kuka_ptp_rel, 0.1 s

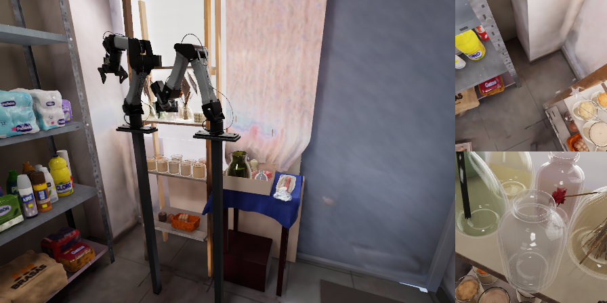R joints 77 109 49 25 46 25, 217 170 85, 83 40 -39, 44 -90 2, 78. L joints 67 53 65 -64 1 1, 95 448 248, 25 55 -80, 91 -41 0, 92. Camera -947 -620 260, 90 32 -31, 33 -94 0

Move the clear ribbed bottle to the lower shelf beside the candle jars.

R: PTP_REL {A1 -1.35, A2 1.64, A3 2.43, A4 -0.64, A5 -0.96, A6 -0.57}
R: GRIP(78.9)
